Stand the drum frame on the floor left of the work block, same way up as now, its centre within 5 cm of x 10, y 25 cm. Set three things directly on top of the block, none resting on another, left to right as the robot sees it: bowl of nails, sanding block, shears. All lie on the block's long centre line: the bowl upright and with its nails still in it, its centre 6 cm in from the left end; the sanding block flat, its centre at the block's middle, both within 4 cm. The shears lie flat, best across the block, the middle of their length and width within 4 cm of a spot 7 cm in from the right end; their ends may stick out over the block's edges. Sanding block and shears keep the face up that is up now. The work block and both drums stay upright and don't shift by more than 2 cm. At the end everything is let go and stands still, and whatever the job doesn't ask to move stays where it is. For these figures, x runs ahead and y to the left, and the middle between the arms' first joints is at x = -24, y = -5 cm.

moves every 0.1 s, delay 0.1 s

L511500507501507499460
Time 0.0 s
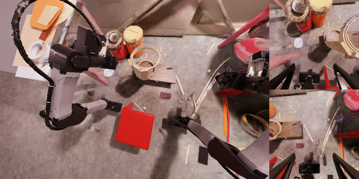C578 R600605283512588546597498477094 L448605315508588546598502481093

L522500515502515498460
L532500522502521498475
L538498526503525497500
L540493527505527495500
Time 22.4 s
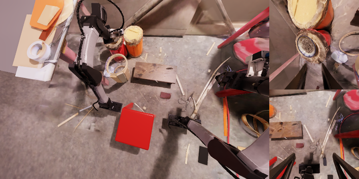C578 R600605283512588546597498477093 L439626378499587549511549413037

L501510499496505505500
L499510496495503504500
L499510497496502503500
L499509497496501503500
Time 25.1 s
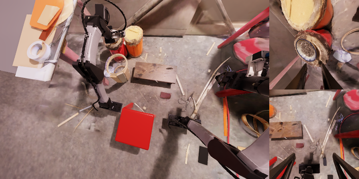C578 R600605283512588546597498477093 L440630381497588547504548412037

L500530509
L500528508
L500527507
L500524506
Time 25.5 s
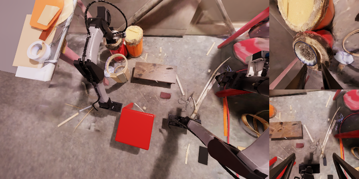C578 R600605283512588546597498477093 L440634383497588548504548412037

L500525506
L500526506
L500525504497500500500
L500523503497500500500
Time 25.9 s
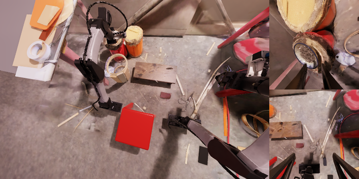C578 R600605283512588546597498477093 L441636384497588548504548413037

L499520502497500500500
L500516502
L499515501
L499516501497499500500
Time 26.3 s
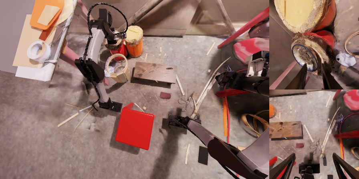C578 R600605283512588546597498477093 L441637385497588548504548412037

L499515500497499500500
L499511500
L499506500
hold
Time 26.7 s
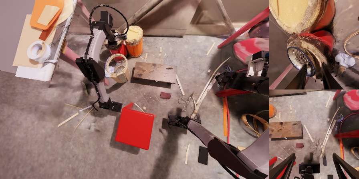C578 R600605283512588546597498477093 L441641385497589546503546411037

hold
hold
hold
hold
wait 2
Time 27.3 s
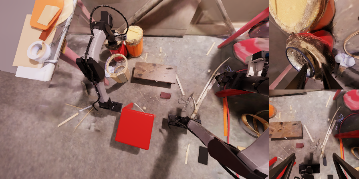C578 R600605283512588546597498477093 L440642385497589546504546411037

hold
hold
hold
hold
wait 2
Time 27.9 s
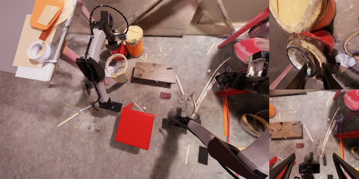C578 R600605283512588546597498477093 L440641385497589546504546411037

hold
hold
L500501499499501500464
L500500500500501500464
L500500500500501500485
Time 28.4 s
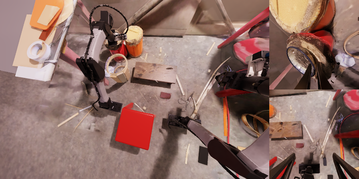C578 R600605283512588546597498477093 L440641385497589545504545411011

hold
hold
hold
L500484501
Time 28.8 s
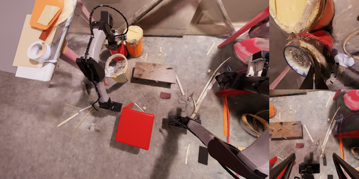C578 R600605283512588546597498477093 L440642385497589545504545411005

L500470501
L501471502
L500477500
L499491495
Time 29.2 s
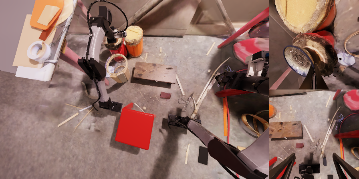C578 R600605283512588546597498477093 L441636386498589546504546411005

L499498495
L500496499
L500495501
L500495501
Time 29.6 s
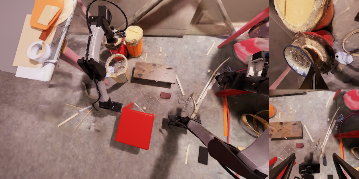C578 R600605283512588546597498477093 L440635385497590544504544410005

L500495502
L500495502
L500495502
L500495502
L500495502
L500495502
L500495501
L500496501
L500496500
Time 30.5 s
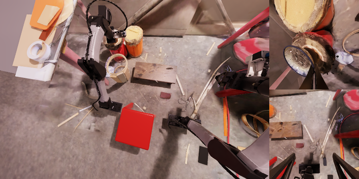C578 R600605283512588546597498477093 L440635385497589545504545411005

L500496500
L500497499
L500497499
L500497499
L500497499
L500497499
L500497499
L500497499
L500497499
L500498499
hold
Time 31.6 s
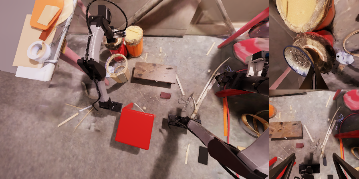C578 R600605283512588546597498477093 L441635385498589545504546411005

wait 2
L500503500
L500502500
L512500492
L525497484
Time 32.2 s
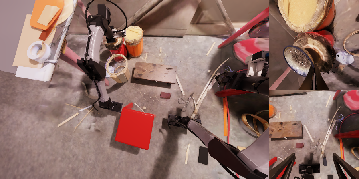C578 R600605283512588546597498477093 L440634385498589546504546411005

L534494478
L532492483
L531491483
L529494481500496499496
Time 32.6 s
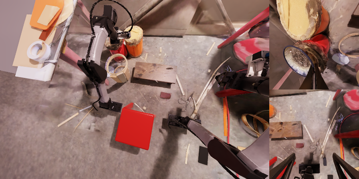C578 R600605283512588546597498477093 L451632379499589546500546411005

L530496478499495500496
L521498483499495501496
L525499479498496500496
L525499477498496500496
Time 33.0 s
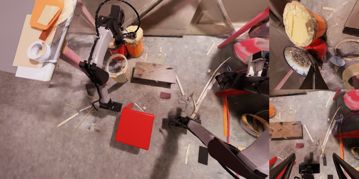C578 R600605283512588546597498477093 L461629374499588547501547412005

L529499473498496501496
L521499479498496501496
L521506476498496501496
L518513473498496501496
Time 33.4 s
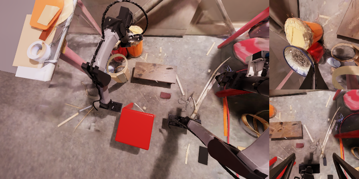C578 R600605283512588546597498477093 L471628367500588547501547412005

L519517469498495501496
L514510480501495501496
L516514483502496499496
L512521483503496499496
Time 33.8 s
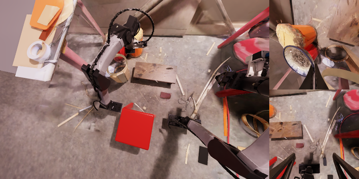C578 R600605283512588546597498477093 L477632357498590544500544410005

L510529477502496500496
L507522485502495500496
L512520486504496499496
L513522486504496498496
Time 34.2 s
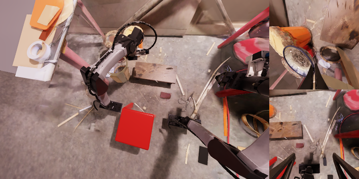C578 R600605283512588546597498477093 L480641349497590543500543410005

L511528479503496499496
L509522485503496500496
L510523485503496500496
L510524484504496499496
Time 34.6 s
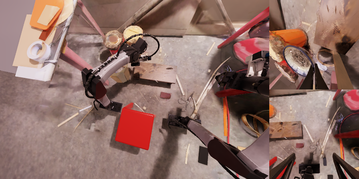C578 R600605283512588546597498477093 L484649342498590543501543410005

L509529479503496500496
L508523483502496500496
L509523484503496500496
L509525484503495500496
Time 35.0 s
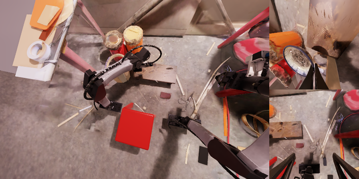C578 R600605283512588546597498477093 L488656334499590543500543410005

L507530479503496501496
L506526482502496501496
L504524489502496501496
L501522496503495500496
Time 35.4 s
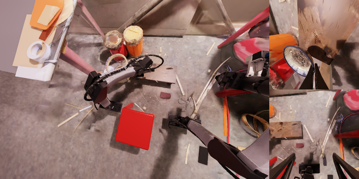C578 R600605283512588546597498477093 L491664327499590544500544410005

L500523497502496501496
L497525496501496503496
L497523497501496503496
L498523497501497504496
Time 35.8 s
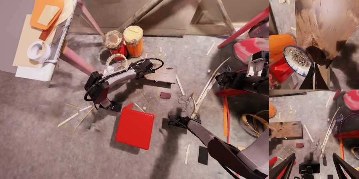C578 R600605283512588546597498477093 L492667326501589546503546411005

L496522497500497505496
L494523498499497505496
L493526499499497506496
L491529499499498506496
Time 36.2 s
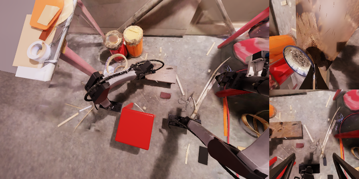C578 R600605283512588546597498477093 L494668325503588547505547412005

L491530498498498507496
L491526498498498507496
L493522499499498506496
L493519499499498506496
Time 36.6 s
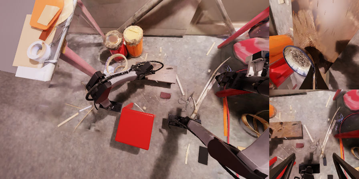C578 R600605283512588546597498477093 L494671325502588547505547412005

L492519499499498506496
L491519498498498506496
L491519498498498507496
L491517497498498506496
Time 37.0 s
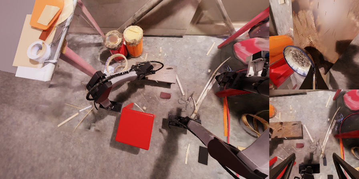C578 R600605283512588546597498477093 L494672325501588547505547412005

L493511498499498504496
L496504498
hold
hold
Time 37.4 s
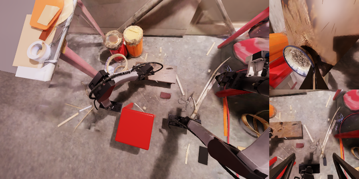C578 R600605283512588546597498477093 L492676325497589546504546411005

hold
hold
hold
L500499500500500501526
L500499500500500500526
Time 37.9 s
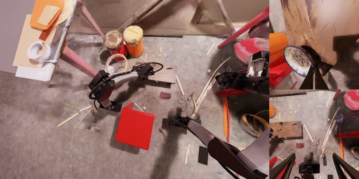C578 R600605283512588546597498477093 L492676325497589546504546412008

L501500500500501500519
hold
hold
hold
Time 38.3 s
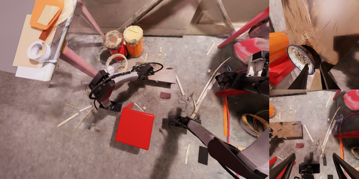C578 R600605283512588546597498477093 L491676325496588547504547412030

R495509499498495499493 L502487493
R489518498497490498493 L502473486
R485525497496486497500 L502460481
R488515499498489497500 L502462486
R488513501500487496500 L496458488500496496500
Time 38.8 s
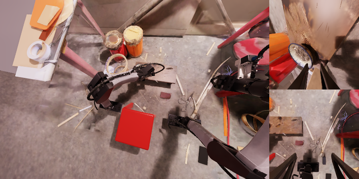C578 R597612281509591542599498484087 L493671322496588547502547412030

R487516501500486496500 L488460488499493497500
R484522499498484496500 L485458486498492497500
R481525499497482496500 L481454489499488493500
R480526501497480495500 L476454491499485491500
